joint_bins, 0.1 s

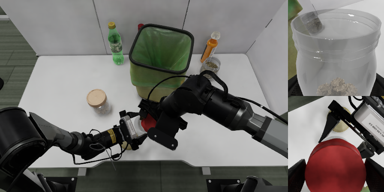R joints 52 88 -73 8 63 -111, 196 -26 227, 8 33 -94, 35 88 33, 71. L joints -45 104 -21 14 -62 24, 234 3 116, 49 -81 -32, -84 -36 -40, 71. Camera 0 -3 722, 50 2 -86, 1 -100 -1

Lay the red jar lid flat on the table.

128 123 132 129 128 140 77 126 122 134 123 127 119 76
